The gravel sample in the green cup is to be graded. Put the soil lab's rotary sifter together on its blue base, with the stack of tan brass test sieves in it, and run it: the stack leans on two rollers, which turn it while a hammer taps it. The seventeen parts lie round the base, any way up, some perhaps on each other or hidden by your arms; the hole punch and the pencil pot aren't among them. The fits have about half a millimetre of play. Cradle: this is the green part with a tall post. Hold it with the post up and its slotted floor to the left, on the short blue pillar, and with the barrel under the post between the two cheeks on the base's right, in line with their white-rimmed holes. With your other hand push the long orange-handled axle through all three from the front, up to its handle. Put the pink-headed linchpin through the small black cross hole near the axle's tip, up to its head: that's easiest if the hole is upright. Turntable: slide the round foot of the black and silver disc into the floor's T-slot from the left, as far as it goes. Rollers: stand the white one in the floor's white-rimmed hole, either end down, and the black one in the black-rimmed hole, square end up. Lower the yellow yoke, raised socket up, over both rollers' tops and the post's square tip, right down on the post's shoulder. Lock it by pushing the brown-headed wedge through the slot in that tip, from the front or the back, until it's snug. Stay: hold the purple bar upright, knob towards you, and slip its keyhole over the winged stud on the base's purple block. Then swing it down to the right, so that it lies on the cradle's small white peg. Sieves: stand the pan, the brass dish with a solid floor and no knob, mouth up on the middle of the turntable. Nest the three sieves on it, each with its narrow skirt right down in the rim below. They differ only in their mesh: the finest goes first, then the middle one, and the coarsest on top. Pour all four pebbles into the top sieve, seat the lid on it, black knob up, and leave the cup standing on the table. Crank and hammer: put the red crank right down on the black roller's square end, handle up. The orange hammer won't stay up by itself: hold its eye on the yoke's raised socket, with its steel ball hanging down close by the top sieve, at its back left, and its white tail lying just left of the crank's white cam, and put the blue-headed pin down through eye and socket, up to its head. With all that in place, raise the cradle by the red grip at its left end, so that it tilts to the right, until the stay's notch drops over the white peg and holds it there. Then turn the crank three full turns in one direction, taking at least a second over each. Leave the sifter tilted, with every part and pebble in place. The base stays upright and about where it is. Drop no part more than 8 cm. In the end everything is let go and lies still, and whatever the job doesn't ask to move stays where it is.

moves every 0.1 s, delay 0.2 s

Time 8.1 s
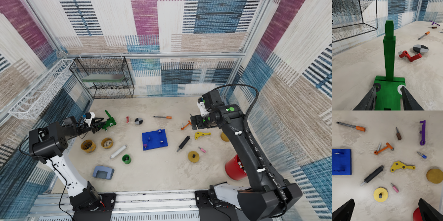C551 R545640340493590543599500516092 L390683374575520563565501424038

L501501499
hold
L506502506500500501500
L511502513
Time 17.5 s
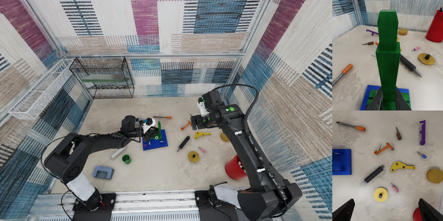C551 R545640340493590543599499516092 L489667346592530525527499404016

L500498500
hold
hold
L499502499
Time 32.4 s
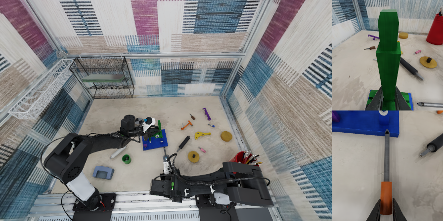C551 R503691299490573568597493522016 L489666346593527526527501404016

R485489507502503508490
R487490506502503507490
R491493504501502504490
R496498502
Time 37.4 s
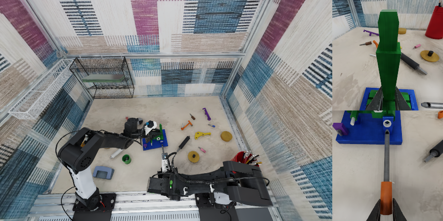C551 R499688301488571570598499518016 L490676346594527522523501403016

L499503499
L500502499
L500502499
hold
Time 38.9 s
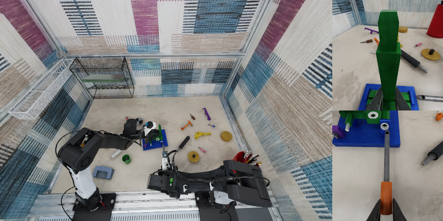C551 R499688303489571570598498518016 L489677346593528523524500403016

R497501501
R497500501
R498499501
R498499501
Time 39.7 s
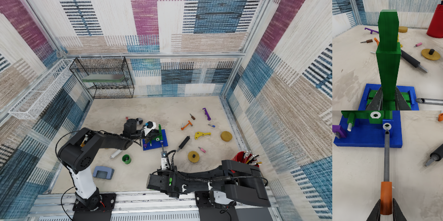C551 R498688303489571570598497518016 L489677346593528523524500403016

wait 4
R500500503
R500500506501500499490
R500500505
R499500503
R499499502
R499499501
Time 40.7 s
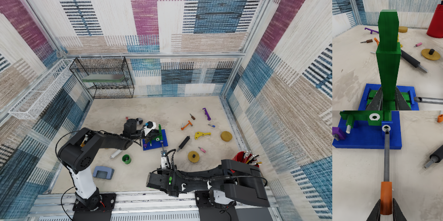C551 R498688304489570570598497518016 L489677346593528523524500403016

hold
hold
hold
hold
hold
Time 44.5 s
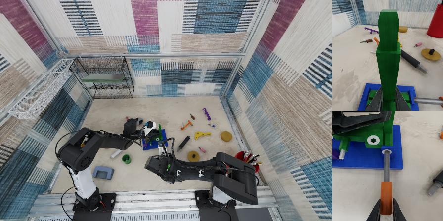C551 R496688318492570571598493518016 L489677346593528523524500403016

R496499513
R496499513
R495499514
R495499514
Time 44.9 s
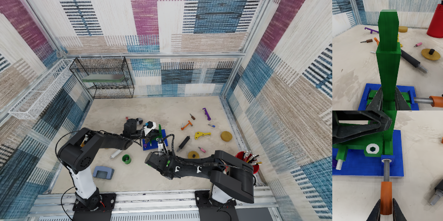C551 R495688322492570571598493518016 L489677346593528523524500403016

R496499510
R497499509
R497499508
R496499510
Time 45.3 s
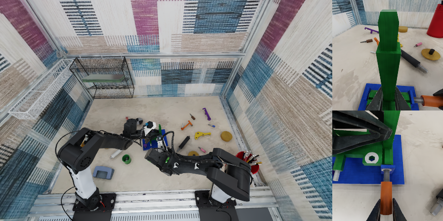C551 R494688326492570571598492519016 L489677346593528523524500403016

R496499511
R497499511
R497499510
R497499507
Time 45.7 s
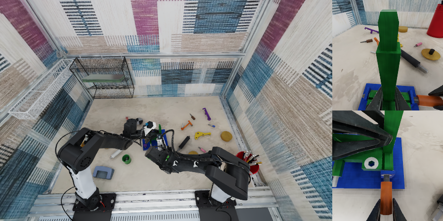C551 R494688328492570571598492519016 L489677346593528523524500403016

R498499505
R498499503
R498499503
R498499503
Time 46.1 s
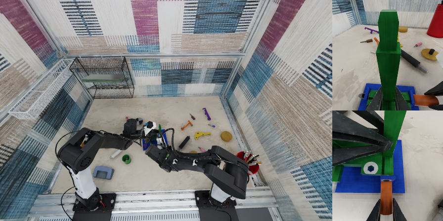C551 R494688329492570571598493519016 L489677346593528523524500403016

R498499503
R498499503
R498499502
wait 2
R499499500500500500514 L500500500500500500514
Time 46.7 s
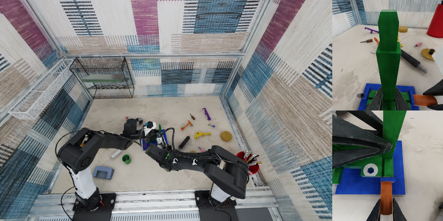C551 R493688330491570571598494519016 L489677346593528523524500403016

R499499500500500500513 L500500500500500500512
R499499500500500500511 L500500500500500500510
R500502498
R502504496 L499502502
R502504496 L499502502
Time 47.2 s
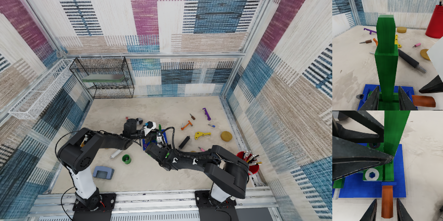C551 R493687331490569571598495518027 L489677346594527522523500403027

R502504496 L499502502
R503504497 L499502501
R504504498 L500502501
R504504498 L500502501
R503504498 L499502502
R503503498 L499502502
R503503498
R502502499
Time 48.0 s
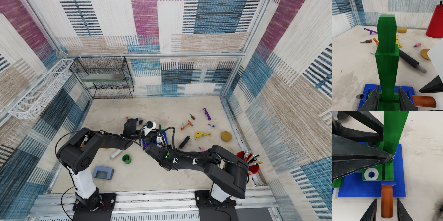C551 R493687331491570571598494518027 L489677346593528523524500403027

R502502499
hold
hold
hold
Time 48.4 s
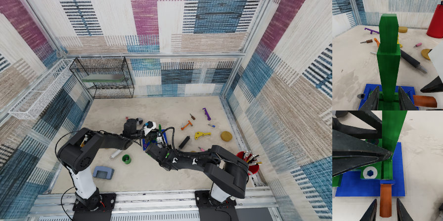C551 R494688331492570571598494518027 L489677346593528523524500403027

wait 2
R501491488499499499500 L490498496
R503482476498497498500 L479496493
R503481476498497499500 L479495492
R511476478496493500500 L475492489
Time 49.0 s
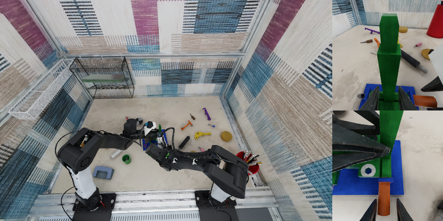C551 R494688329493571570598492519027 L488677346593528524525500403027

R523479482493490498500 L474491487501503501500
R535488486490486496500 L479495486500503501500
R540494491488483495500 L488498489500504501500
R536501494488483495500 L497502489499504500500
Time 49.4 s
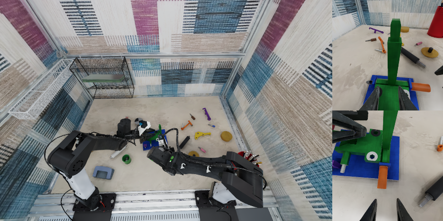C551 R500681322488574566596491527027 L479673346592528527528501404027

R533503493487480495500 L499504489498504500500
R531502492486478495500 L499503491499503500500
R530501493487478496500 L500503491499503500500
R530499492488478497500 L500502493
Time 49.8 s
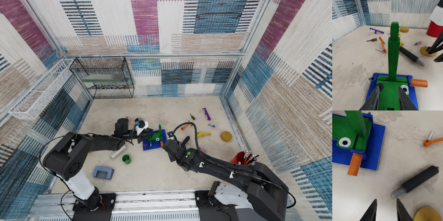C551 R515681324487582556592489537027 L479673344593528526526501404027

R530500491488477497500 L500500496
R529500491488478498500 L500499498
R529499493489479499500
R528496496490480500500
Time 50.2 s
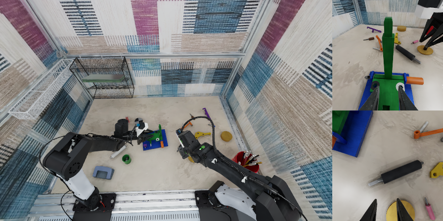C551 R529681325486588545587489549027 L479674343593528523524500403027

R526491499491481501500
R525487504493480501500
R522488504493480501500
R520491503493481502500
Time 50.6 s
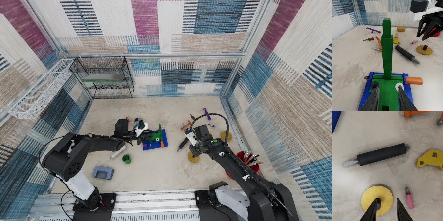C551 R543682326486593533581492558027 L479674343593528523524500403027

R513492501495483503500
R506497500496486503500
R500500500497488504500
R498502502498490504500
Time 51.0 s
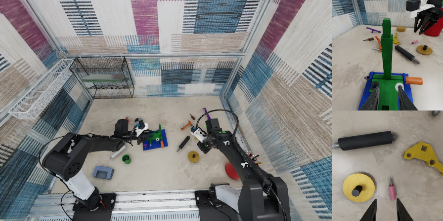C551 R552682327486596524575494566027 L479674343593528523524500403027

R497501504499492504500
R497499506500493504500
R496498507500494505500
R497497508501495505500
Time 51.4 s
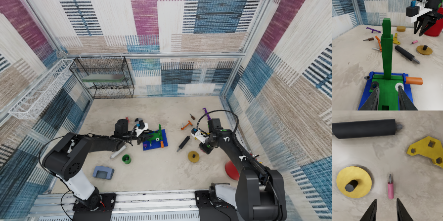C551 R554686326485597519571497571027 L479674343593528523524500403027

R497497509501496505500
R496495509502496505500
R494493509503497505500
R493492509504497505500
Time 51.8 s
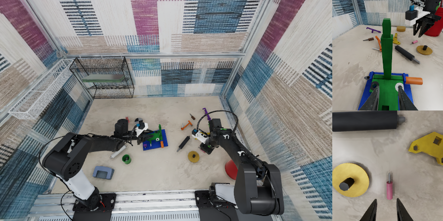C551 R555688326485598515569499573027 L479674343593528523524500403027

R492491509504498506500
R492491508503498506500
R492491507503498506500
R493492506502498505500
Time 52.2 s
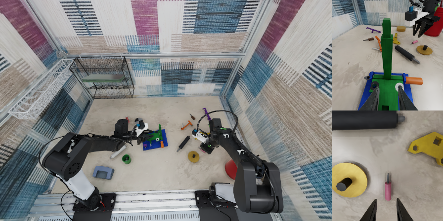C551 R556688326484598516568499574027 L479674343593528523524500403027

R495495503501499503500
R497498500
hold
hold
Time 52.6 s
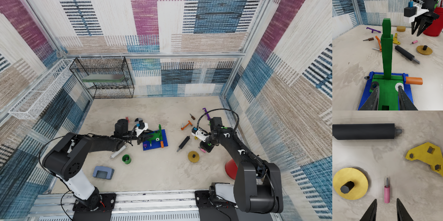C551 R554686328481596518567499574027 L479674343593528523524500403027

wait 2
R499509503
R498517505
R498522506
R498523505500502499500
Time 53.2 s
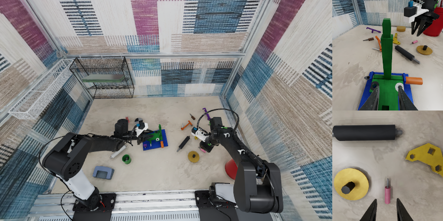C551 R554687329480596518567500575027 L479674343593528523524500403027

R498518503
R497515502
R498514502
R499514500
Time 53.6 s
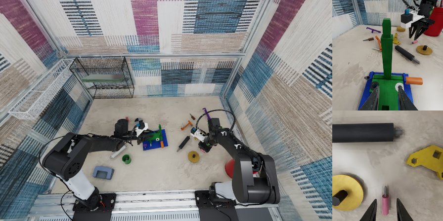C551 R553691330480596518567500574027 L479674343593528523524500403027

R499515498
R499515497
R498516496498501498500
R499514496
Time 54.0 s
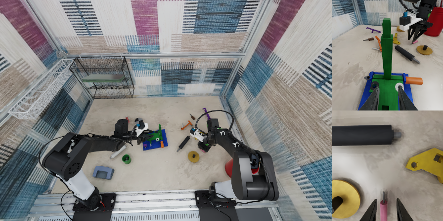C551 R553694331480596519567500574027 L479674343593528523524500403027

R500511497
R501508496
R502507496
R502507495
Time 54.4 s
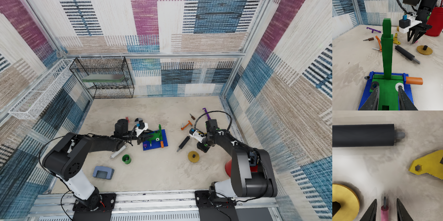C551 R552696332480596518567500574027 L479674343593528523524500403027

R502508495
R501507495
R501504498
hold
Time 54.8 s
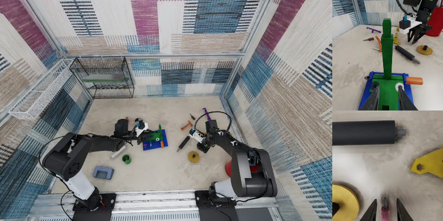C551 R552697330481597517568500574027 L479674343593528523524500403027

hold
hold
hold
R500500500500499500473
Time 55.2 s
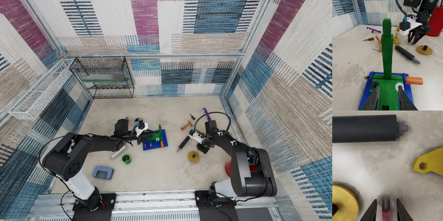C551 R552698330482597517568500573027 L479674343593528523524500403027

R499500500500499500473
R500500500500499500489
hold
hold
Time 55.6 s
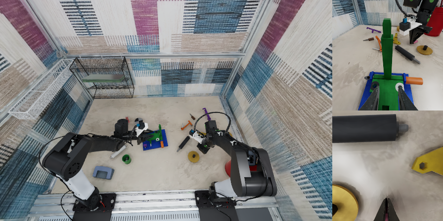C551 R552698330482597517568500573003 L479674343593528523524500403027

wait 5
R498485496497503501498 L492499496504500505500
R496470493495506502498 L483498492508499509500
R496465494495507503498 L481499491508499511500
R486462495494513505498 L479495487511499513500
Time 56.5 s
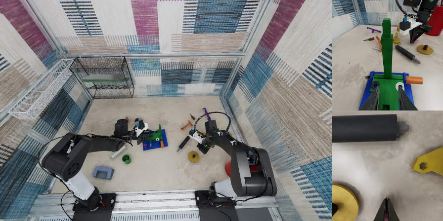C551 R552697330482597516568501573003 L478673342593529524525503403027

R477465492490518508498 L478495484513498516500
R470468490486522510498 L479492478515498519500
R468469491485525511498 L483489477517497520500
R468471490483527512498 L490490475517497521500
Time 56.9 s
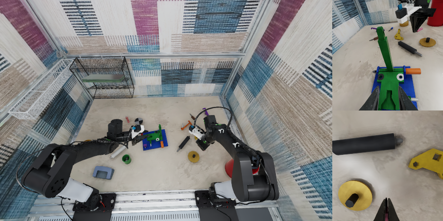C551 R547686330479597512576508565003 L470666338588535533526524406027

R467474489482528512498 L496494473516497522500
R468476489481528512498 L503494472516497522500
R467475490481528511498 L506493474517496522500
R469475491482527511498 L511493475515496520500
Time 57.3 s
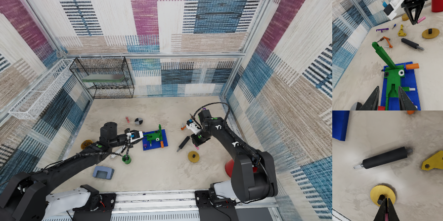C551 R537678330471596505586523545003 L470657330581539544522549416027

R471476492483526510498 L514493477514496519500
R477480492486522509498 L512495484511495516500
R478482493486520508498 L515489487512495514500
R478482494487519508498 L519481489513496511500
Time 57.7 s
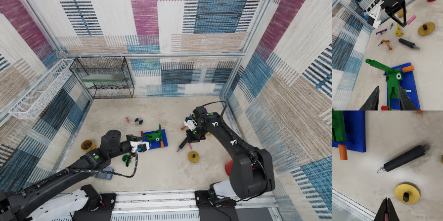C551 R529672329463593500591536521003 L476653320575544549511565425027

R477480496488519508498 L525475487515497510500
R477479496488519508498 L528474487515497510500
R477479496488519508498 L529477489514496511500
R477479497488519508498 L530480491514495511500
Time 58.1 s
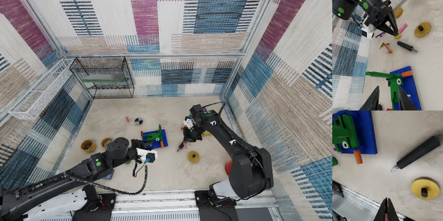C551 R523668327457590497590543502003 L485647312572543554504576435027

R473477496486521509498 L518488497510495509500
R470475496485523510498 L506493503506495506500
R477479497488518508498 L498497507503495504500
R479480498488518508498 L499497505502497502500
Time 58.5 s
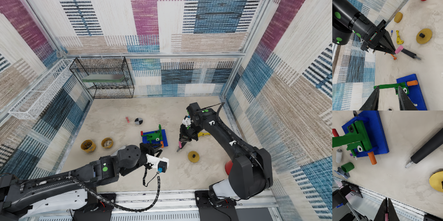C551 R517664327451587495587547485003 L493643308569542558498582443027

R481480500489517508498 L501495503
R480479500490517508498 L502495503
R483482500493513506498 L503496502
R485483501495511506498 L503498501
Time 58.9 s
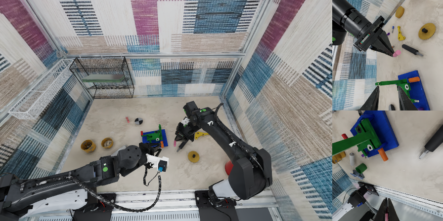C551 R511660325446584494580549466003 L492643309567543561498583445027

R487483501497509505498
R487482502498508506498
R487481502499507506498
R488481502500506506498
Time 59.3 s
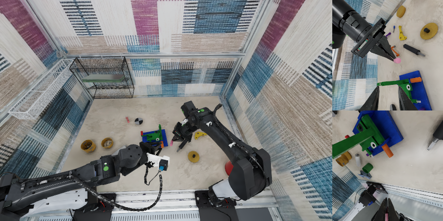C551 R507658324443582492574548454003 L493642310566543562498583445027

R488480502500506505498
R489481501501506505498
R492482502502504505498
R494484502502503504498
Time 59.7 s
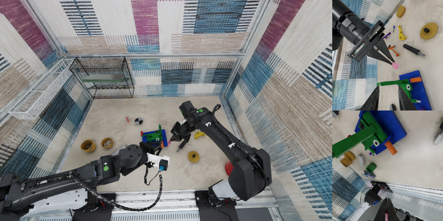C551 R504657324441580493571548449003 L493642310566543562498583445027

R496484502503502504498
R497485502503502504498
R497485502503501504498
R497485502504501504498
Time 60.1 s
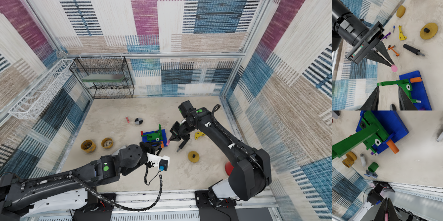C551 R504656324440580493570548447003 L493642310566543562498583445027

R497486502504501503498
R498490501503501502498
R499495501
hold
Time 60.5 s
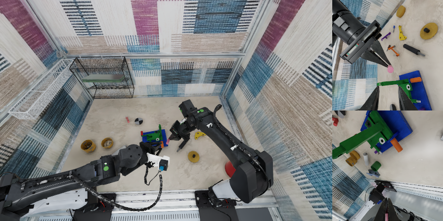C551 R503653325438578495568551448003 L493642310566543562498583445027

hold
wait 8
L505501505
L511503510501500499500
L514505514502501498500
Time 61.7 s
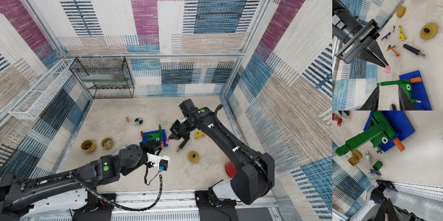C551 R503652325438578496568552448003 L493642310566543562498583445027

L513505515502501498500
L511501512502501497500
L510499508502501497500
L509497507502501497500
